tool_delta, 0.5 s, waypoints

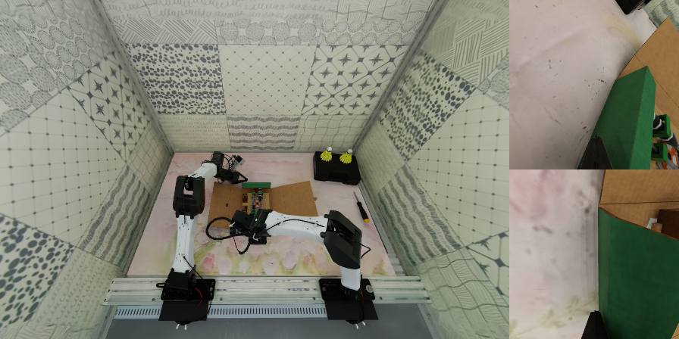R 17 805 302, 1 95 31, 0 -31 95, 0. L -47 805 589, 88 48 6, 37 -59 -72, 0. Camera 859, 0 77 63, 100 0 0

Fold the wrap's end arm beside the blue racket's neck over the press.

R503521478497500500500 L500500500
